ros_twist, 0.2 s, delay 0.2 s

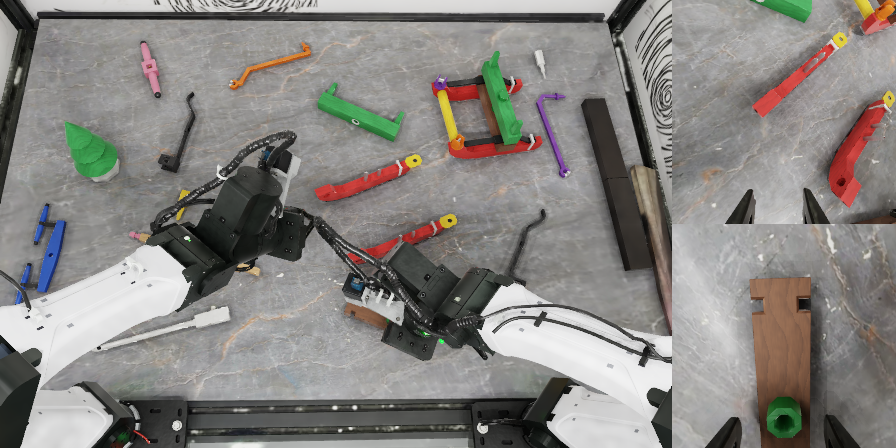R 149 -107 29, 9 22 -97, 92 -39 -1, 51. L 291 41 95, 47 -50 -72, -36 -86 36, 29. Camera -7 5 853, 36 -2 -93, -1 -100 2

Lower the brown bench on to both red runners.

right_twist: {linear: {x: -0.002, y: -0.003, z: -0.004}, angular: {x: 0.00, y: 0.00, z: 0.00}}
right_gripper: {position: 0.051}
left_twist: {linear: {x: 0.000, y: 0.000, z: 0.000}, angular: {x: 0.00, y: 0.00, z: 0.00}}
left_gripper: {position: 0.029}
